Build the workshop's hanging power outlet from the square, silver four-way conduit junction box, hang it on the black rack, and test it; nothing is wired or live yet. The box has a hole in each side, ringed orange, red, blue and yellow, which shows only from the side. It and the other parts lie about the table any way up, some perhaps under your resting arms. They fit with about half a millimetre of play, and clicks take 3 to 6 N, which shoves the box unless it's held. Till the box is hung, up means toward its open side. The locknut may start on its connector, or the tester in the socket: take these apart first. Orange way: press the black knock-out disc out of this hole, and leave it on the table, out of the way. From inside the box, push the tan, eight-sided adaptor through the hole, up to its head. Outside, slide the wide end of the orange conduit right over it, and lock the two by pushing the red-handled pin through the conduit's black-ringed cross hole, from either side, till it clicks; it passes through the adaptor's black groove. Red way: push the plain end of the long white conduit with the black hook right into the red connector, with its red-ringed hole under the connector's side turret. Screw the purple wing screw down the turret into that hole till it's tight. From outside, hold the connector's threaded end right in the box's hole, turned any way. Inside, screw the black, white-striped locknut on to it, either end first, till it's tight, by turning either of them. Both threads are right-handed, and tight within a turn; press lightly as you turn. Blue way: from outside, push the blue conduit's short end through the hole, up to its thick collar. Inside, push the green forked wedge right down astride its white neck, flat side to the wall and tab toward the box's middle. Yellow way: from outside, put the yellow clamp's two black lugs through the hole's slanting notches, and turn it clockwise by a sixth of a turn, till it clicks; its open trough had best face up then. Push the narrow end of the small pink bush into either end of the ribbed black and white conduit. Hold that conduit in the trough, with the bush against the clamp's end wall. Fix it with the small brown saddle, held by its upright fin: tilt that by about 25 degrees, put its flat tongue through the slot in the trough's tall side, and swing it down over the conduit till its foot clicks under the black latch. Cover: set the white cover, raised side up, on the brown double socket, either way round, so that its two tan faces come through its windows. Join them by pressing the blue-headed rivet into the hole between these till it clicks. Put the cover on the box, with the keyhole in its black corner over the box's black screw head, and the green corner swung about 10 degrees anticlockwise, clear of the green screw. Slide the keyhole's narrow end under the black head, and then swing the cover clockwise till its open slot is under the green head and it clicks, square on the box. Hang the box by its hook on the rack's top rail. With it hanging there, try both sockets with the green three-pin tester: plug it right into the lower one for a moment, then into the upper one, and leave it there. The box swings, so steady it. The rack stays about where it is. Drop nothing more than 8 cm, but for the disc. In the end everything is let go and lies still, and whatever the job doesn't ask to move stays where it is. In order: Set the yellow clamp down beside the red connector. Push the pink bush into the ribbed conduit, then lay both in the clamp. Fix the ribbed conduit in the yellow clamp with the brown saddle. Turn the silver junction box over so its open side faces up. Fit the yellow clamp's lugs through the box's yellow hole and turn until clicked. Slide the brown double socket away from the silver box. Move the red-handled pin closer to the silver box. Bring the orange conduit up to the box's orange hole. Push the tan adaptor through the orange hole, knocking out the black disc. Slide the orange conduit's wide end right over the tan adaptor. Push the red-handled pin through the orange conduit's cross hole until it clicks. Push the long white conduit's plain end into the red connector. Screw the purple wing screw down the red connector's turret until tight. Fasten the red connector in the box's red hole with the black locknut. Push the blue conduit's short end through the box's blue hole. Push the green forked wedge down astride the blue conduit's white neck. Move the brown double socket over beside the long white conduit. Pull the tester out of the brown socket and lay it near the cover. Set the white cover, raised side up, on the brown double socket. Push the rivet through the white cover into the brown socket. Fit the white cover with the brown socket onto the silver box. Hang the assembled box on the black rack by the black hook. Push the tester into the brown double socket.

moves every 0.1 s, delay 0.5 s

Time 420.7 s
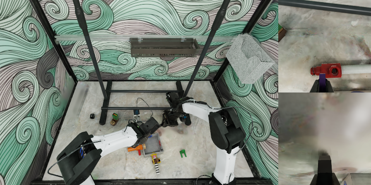C551 R542706347464593493521501402014 L501691337488579560599502516007

L509498506506499499494
L508500505506499499494
L508498504506499499494
L507496503505499499494
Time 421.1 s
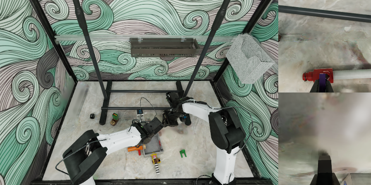C551 R542706347464593493521501402014 L504691339488576564599502516007

L506494503505499499494
L505493503505499499494
L505493503505499499494
L505493502505499499494
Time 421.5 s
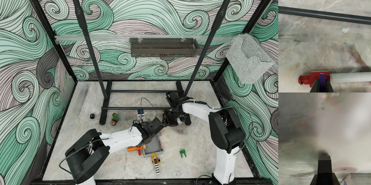C551 R542706347464593493521501402014 L505692340488575565599501517007

L504494502504499499494
L503495502
L501497502
L501498501
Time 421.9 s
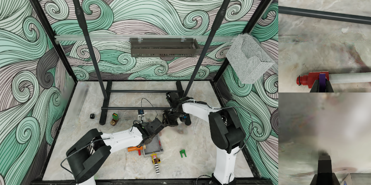C551 R542706347464593493521501402014 L506693341488574566599501517007

L501498501
hold
hold
hold
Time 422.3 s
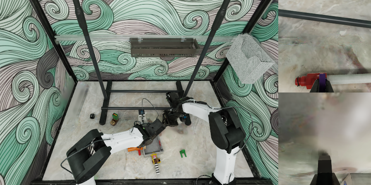C551 R542706347464593493521501402014 L507692341488572568599500517007

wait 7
L499501499
L497504498
L497504498
L495507497
L492509495
L492509495
L493507496
L494504496
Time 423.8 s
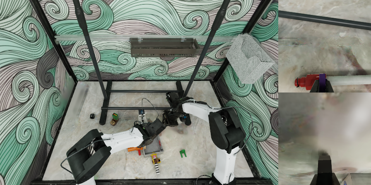C551 R542706347464593493521501402014 L507691341488571569598499518007

L494505496
L494505496
L494504496
L494504496
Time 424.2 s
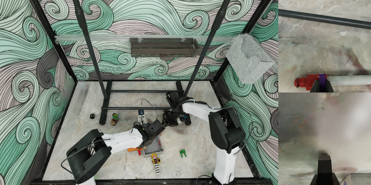C551 R542706347464593493521501402014 L506692341489571569598499518007

L494504496
L495504496498500502494
L496504497498501502494
L497504497
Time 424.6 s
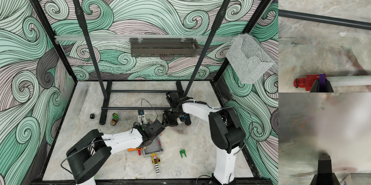C551 R542706347464593493521501402014 L506692341489571570598498518007

L497503498
L499503498
L499503498
L499503498
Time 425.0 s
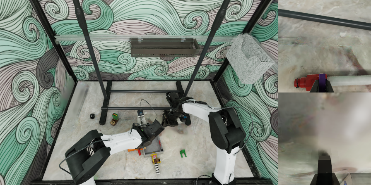C551 R542706347464593493521501402014 L506692341490570570598497518007

L499503498
L499503498
L499503498
L499503498
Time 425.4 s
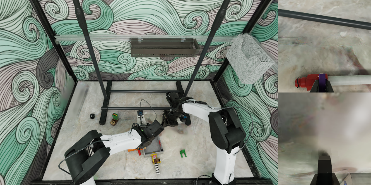C551 R542706347464593493521501402014 L506692341490570570598497517007

L500502498
L500500498
L500499499
L500498499
L502494502502500499494
L505489506505499497494
L506489507505499496494
L506489507505499496494
L505489508505499496494
L506489508505499496494
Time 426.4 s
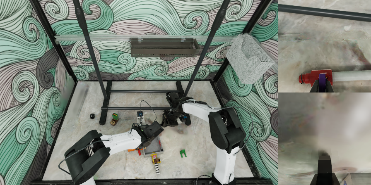C551 R542706347463593493521501402014 L504694339488573567599501516007

L506489507505499496494
L506489506505499497494
L504490506505499497494
L504490507505499497494
L504490506504499497494
L503492505504499498494
L502494504503499499494
L501496503
L501497502
L502498501
L502498501
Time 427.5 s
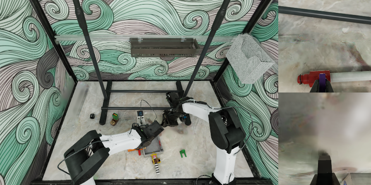C551 R542706347463593493521501402014 L505693339489572568599499516007

L502498501
L502499501
hold
hold
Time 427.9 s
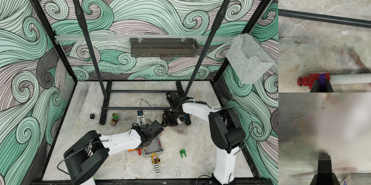C551 R542706347463593493521501402014 L505692340489571570599499517007

hold
hold
L499503498
L497506496
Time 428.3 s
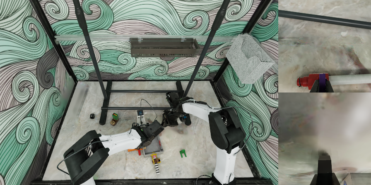C551 R542706347463593493521501402014 L505692340489570570599499517007

L497507496
L497506496
L496507495
L495507495
L495507495
L495507495
L496506496
L498503498
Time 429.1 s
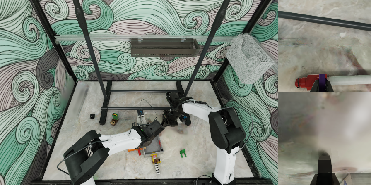C551 R542706347463593493521501402014 L506691341490570571599497517007

hold
hold
hold
hold
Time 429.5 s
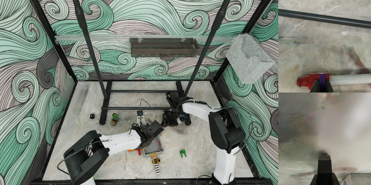C551 R542706347463593493521501402014 L505693340489570570599499517007

hold
hold
hold
L499501500
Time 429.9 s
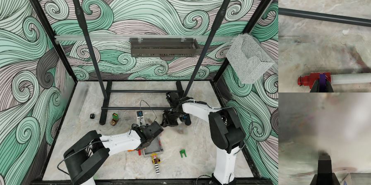C551 R542706347463593493521501402014 L505693340489571570599499517007

L499502501499500499494
L499502501
L499503501
L499504500498500499494
L499506499497500499494
L498508498496500500494
L498510496495501500494
L498510497496501500494
L499510498497501500494
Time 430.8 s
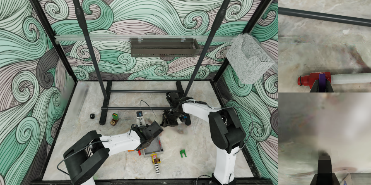C551 R542706347463593493521501402014 L504694339489570570599498517007

L500509499
L500510500
L500506501498500500494
L500503502499500500494
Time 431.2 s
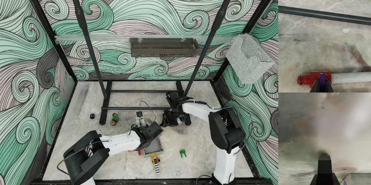C551 R542706347463593493521501402014 L504694339490571569599498517007

L500503502
L500503502
L500503502
L500503502
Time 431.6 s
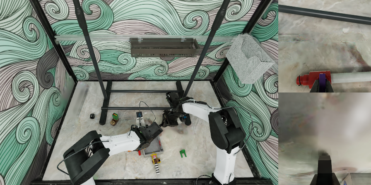C551 R542706347463593493521501402014 L504695339490571570599497516007

L500503502
L500503502
L500503502
L500503501
L501502501
L501502500
L501502500
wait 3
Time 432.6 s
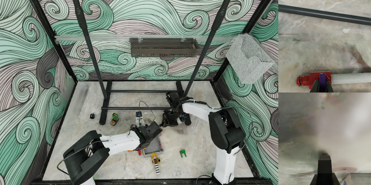C551 R542706347463593493521501402014 L504695339490571570599497517007

hold
hold
L501499501501500500522
L501499501500500500522
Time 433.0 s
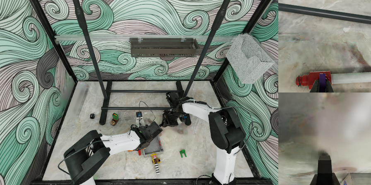C551 R542706347463593493521501402014 L504695339490572569599497517007

L500500500500500500516
hold
hold
hold
hold
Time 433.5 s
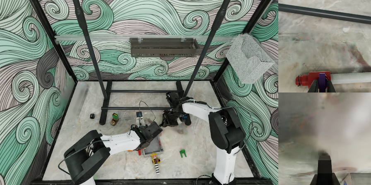C551 R542706347463593493521501402014 L505695339491572569599497516020

hold
L501495493500500500506
L503489487500500500506
L501481485497500500500
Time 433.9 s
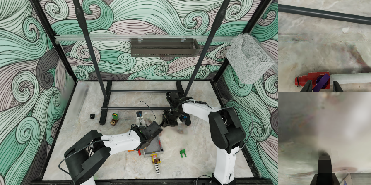C551 R542706347463593493521501402014 L505695340491572569599497516028

L500471486495499499500
L499465493490499497500
L498466496485499496500
L495475496479499496500
L490483495474499498500
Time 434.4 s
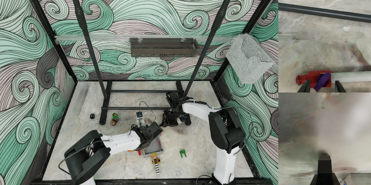C551 R542706347463593493521501402014 L505695338490572568599499516033

L490493492471501499500
L492502489469503500500
L493514486467504501500
L493518485467504500500
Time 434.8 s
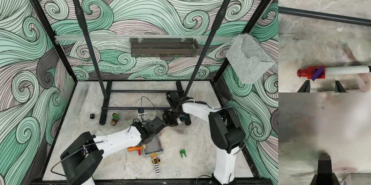C551 R542706347463593493521501402014 L507685338493578562599496516033

L495519485470504499500
L496518485474503499500
L497515485477503499500
L498511486483503499500
